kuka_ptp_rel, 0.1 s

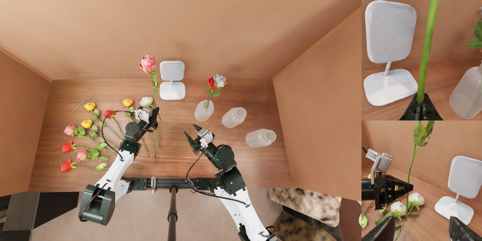R joints 27 50 53 -17 -14 -3, 266 -77 364, 74 64 -20, 65 -76 -1, 50. L joints -16 80 36 34 18 -11, 392 84 245, 83 -54 -17, -50 -84 21, 4. Camera 149 -7 998, 24 -4 -97, 1 -100 4

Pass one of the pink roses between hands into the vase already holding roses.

R: PTP_REL {A1 1.10, A2 0.64, A3 2.06, A4 -1.68, A5 0.42, A6 0.54}
R: GRIP(50.1)
L: PTP_REL {A1 -0.90, A2 -0.58, A3 -0.88, A4 3.42, A5 0.72, A6 0.81}
L: GRIP(0.0)
